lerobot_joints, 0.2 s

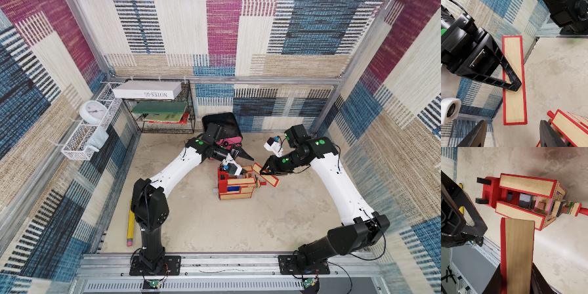R joints 16 88 98 -81 -33 7, 281 -136 269, 10 59 -80, 27 -79 -55, 26. L joints -32 109 103 -41 64 102, 308 -69 282, -24 -92 -31, -48 39 -79, 53. Camera -105 47 911, 63 -1 -78, -1 -100 1
{"right_j1.pos": 15.5, "right_j2.pos": 88.2, "right_j3.pos": 98.2, "right_j4.pos": -81.4, "right_j5.pos": -33.0, "right_j6.pos": 7.1, "right_grip.pos": 29, "left_j1.pos": -32.4, "left_j2.pos": 109.2, "left_j3.pos": 102.9, "left_j4.pos": -41.4, "left_j5.pos": 64.0, "left_j6.pos": 101.6, "left_grip.pos": 59}

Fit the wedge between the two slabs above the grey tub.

{"right_j1.pos": 15.4, "right_j2.pos": 88.6, "right_j3.pos": 98.3, "right_j4.pos": -81.4, "right_j5.pos": -33.0, "right_j6.pos": 6.8, "right_grip.pos": 0, "left_j1.pos": -32.7, "left_j2.pos": 109.1, "left_j3.pos": 101.9, "left_j4.pos": -40.4, "left_j5.pos": 64.1, "left_j6.pos": 100.8, "left_grip.pos": 60}
